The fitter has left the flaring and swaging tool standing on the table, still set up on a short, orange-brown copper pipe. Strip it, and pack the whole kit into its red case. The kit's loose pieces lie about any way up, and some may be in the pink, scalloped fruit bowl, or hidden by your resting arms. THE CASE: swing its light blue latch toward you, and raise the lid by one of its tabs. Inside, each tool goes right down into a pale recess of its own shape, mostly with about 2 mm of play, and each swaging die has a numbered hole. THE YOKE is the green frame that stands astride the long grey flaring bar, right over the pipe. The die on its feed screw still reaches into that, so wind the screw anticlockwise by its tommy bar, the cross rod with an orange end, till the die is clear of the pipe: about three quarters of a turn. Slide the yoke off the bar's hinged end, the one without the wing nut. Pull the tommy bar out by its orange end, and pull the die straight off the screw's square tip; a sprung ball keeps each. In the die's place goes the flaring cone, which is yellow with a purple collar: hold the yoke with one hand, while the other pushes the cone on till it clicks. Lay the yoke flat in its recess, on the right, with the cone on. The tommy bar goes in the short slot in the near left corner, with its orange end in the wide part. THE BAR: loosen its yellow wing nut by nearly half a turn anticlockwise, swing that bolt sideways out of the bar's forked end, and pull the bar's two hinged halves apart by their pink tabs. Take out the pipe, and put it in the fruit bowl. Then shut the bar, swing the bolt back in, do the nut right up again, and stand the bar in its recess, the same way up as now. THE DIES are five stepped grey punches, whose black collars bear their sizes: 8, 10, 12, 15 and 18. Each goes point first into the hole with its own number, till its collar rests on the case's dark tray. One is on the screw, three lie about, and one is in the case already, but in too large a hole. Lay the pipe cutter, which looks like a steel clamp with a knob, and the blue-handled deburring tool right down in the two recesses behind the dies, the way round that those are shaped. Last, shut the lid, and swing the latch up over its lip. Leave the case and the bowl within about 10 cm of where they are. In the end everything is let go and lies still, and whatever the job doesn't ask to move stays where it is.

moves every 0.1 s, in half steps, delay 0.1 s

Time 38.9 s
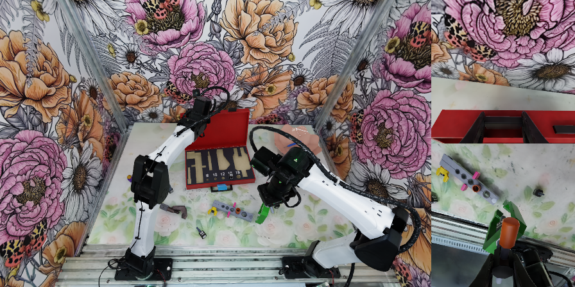C550 R550666326498600504595500532022 L481658436488543589599501513043

L503500512506500501511
L505496507
L506494503
L506494501
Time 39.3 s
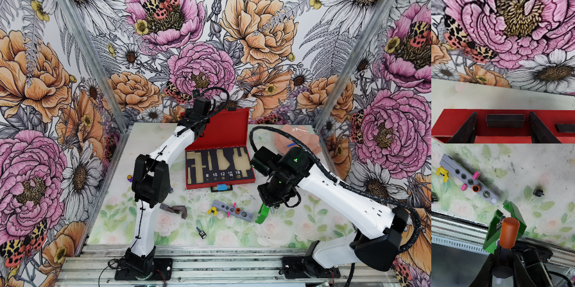C550 R550666326498600504595500532022 L480659437487542590599502514057

L504496500
L504494500
L502494500
L502494500
L502494500
L500494500
L500496500
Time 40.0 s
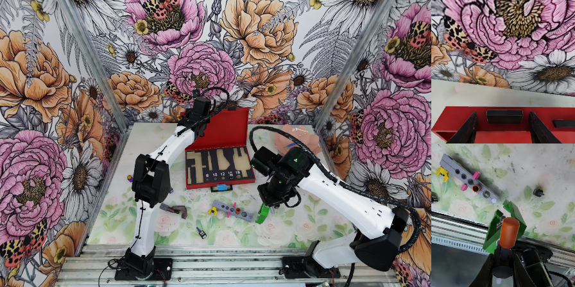C550 R550666326498600504595500532022 L481659437487541590599502513057

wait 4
R503488527509506509490 L500496478496498500500
R504474555520510518490 L503496456492498499500
R517450599541522533490 L518510413480500500500
R521424633557530545490 L536520375470504501500
R535432649569534550490 L561546356456508499500
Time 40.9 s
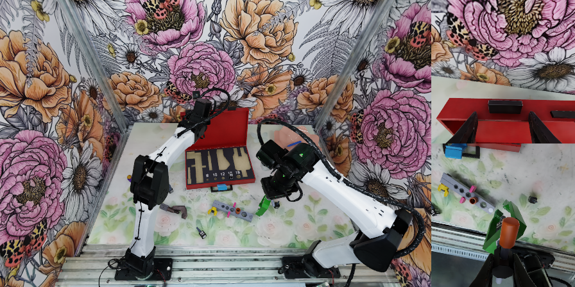C550 R553664335493599512597504522022 L482660432487544589599502514057

R541454652573536549490 L571560357450508498500
R546506624558532539490 L568572361448508498476
R549536602547530529490 L562584360444506498476
R519516577536516522490 L562584358442506497487
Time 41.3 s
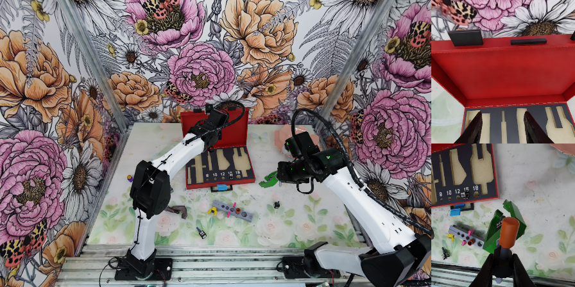C550 R566666352485591538599517499022 L496669413492562578600504506041

R495482558534504518490 L565580356440506495500
R476450550534494516490 L566582359440508495500
R475450539530494516490 L570586361440508497500
R480458530525494511490 L573592373444508498500
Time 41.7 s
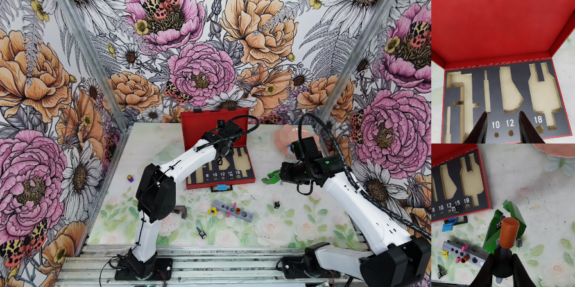C550 R569671357484588544598521493022 L509679394499580561600502499035

R483460524523496511490 L576594384448508498500
R487464523519496508490 L551592409458504501500
R490474519515498506490 L524588434465500504500
R492484513510498503490 L501560460475498505500
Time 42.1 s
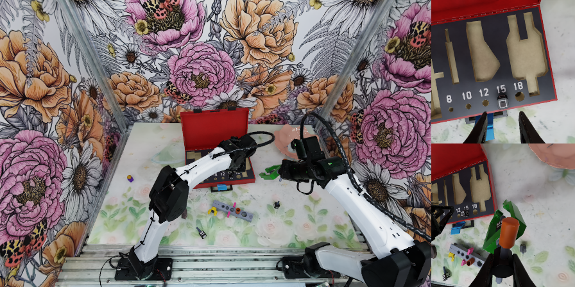C550 R568668359480584550597525496022 L523693379503590543600500493035

R495490509 L487538474481496506500
R498494504 L482524478487496507500
L482518480489498507500
L482518480489498507500
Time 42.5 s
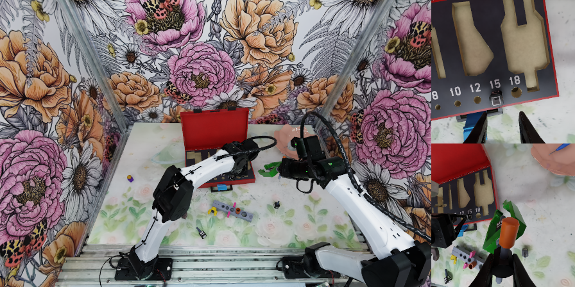C550 R567666360479583552597526498022 L524697377503592539600500493035

L482516480489498507500
L484516482489498505500
L487512486491498505500
L491508493
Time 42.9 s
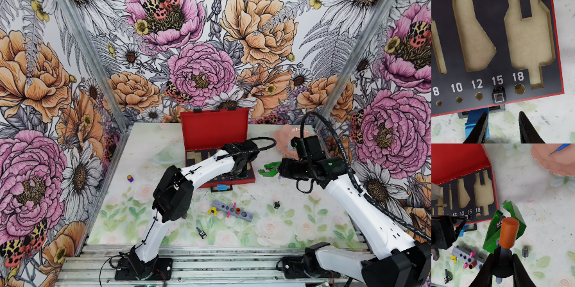C550 R567666360479583552597526498022 L523698376501593536600501493035

L494504497
hold
hold
hold
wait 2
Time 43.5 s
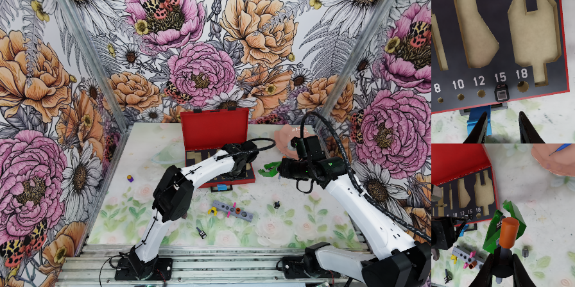C550 R567666360479582552597526498022 L522699375500594534600502494035

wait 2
L504514515500480496500
L507530527501460494500
L501544524500466496500
L490548515502480500500
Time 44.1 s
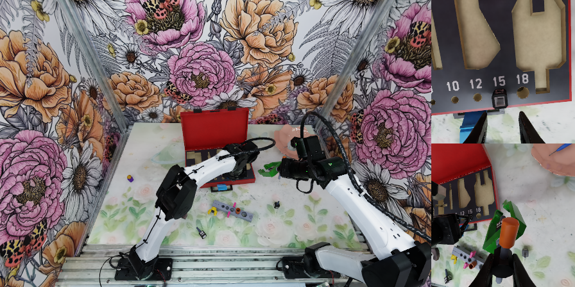C550 R567666360479582552597526498022 L523703376499594533600500503035

L487536509502488502500
L492530513504488500500
L500514516506490499500
L498506514506494501500
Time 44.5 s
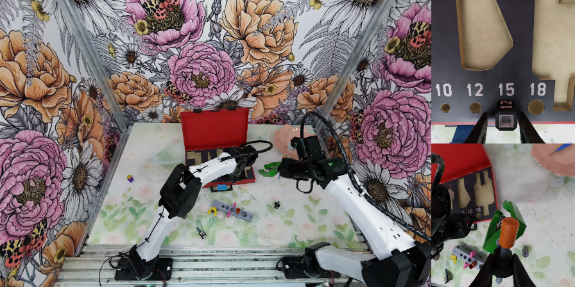C550 R567666360479582552597526498022 L521710377495595530599502511035

L497500510506496501500
L497498510506498503500
L497498508
L495498507
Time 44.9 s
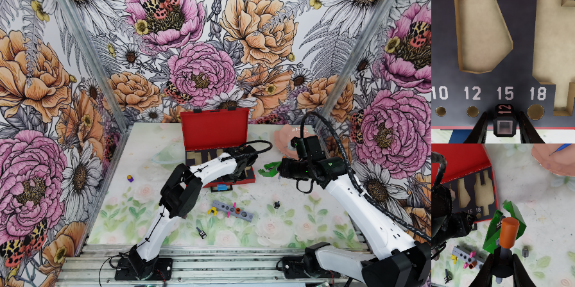C550 R567666360479582552597526498022 L521711377495595531599501512035

L497498506
L500498504
hold
hold
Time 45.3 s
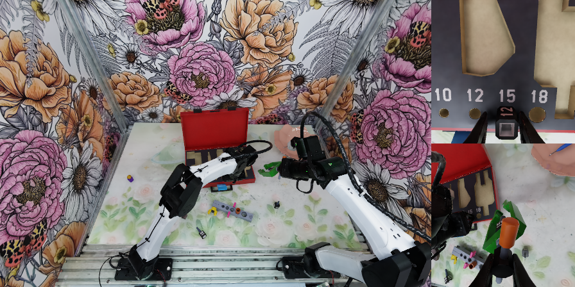C550 R567666360479582553597526498022 L521710378494594532599502513035

L502500500500500498466
L502500500500500498466
L500500500500500500481
L496500498498500502481
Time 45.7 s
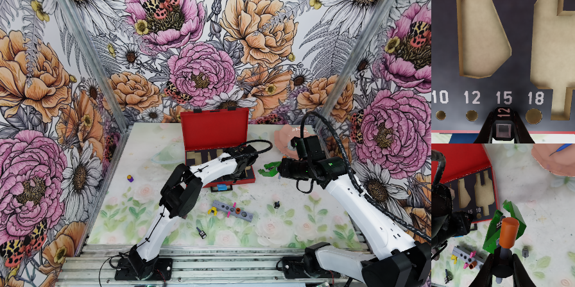C550 R567666360479582553597526498022 L522710379495594533599501513020

L498500498498500500481
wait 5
L495490493498500504490
L489480487495500506490
L486456484493496505490
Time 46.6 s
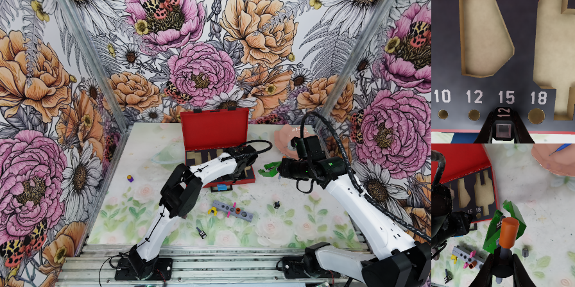C550 R567666360479582552597526498022 L521710378494594532599502513020

L482438482493490505490
L474418481496476502490
L466410482498462496490
L456448483500464500490
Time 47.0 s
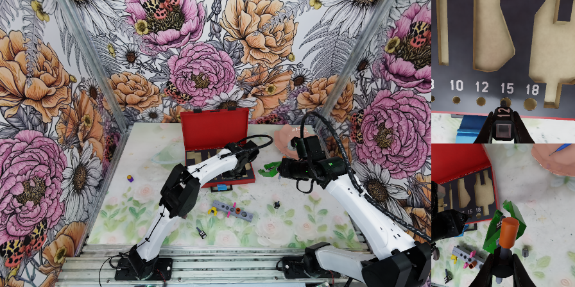C550 R567666360479582552597526498022 L520703378493595530598502519020

L449482486500468502490
L460490495504478500490
L474488501506486499490
L485482506508492499490
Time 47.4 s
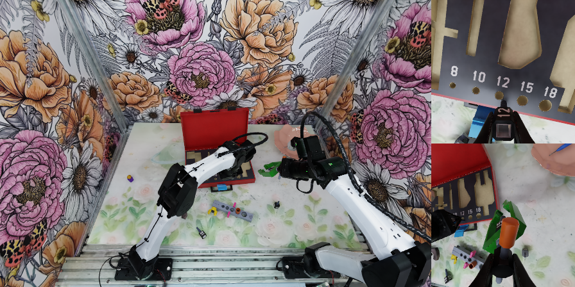C550 R567666360479582552597526498022 L515702376487596527594504533020

L489482505506494499490
L489482505506496499490
L491482505506498499490
L492482503
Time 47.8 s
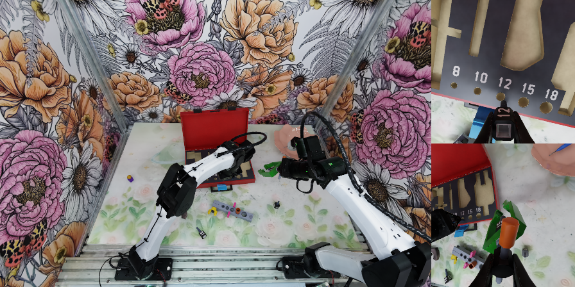C550 R567666360479582552597526498022 L514702376487595527594503535020

L492482503
L492482503
L498482504
L502484502
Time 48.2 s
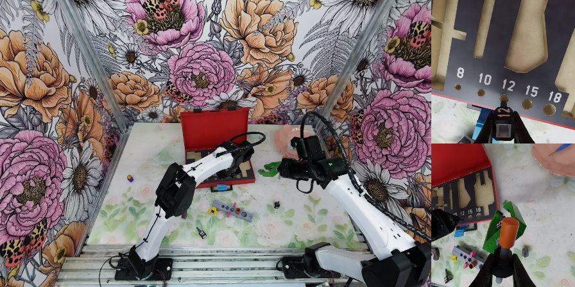C550 R567666360479582552597526498022 L513702376486595528593503536020

L506486501
L506490501
L506496499
L506500499
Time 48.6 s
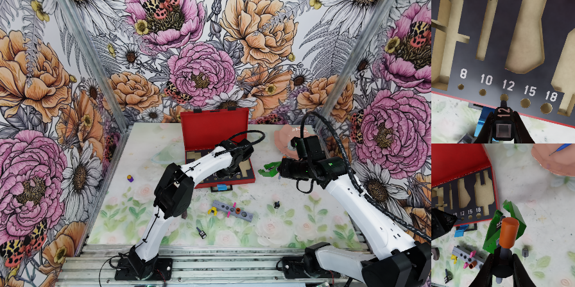C550 R567666360479582552597526498022 L512700376487595529593502536020

L506500499
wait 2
L502502502500498500490
L502504502
L502504504502496502490
L502506504
L500506504
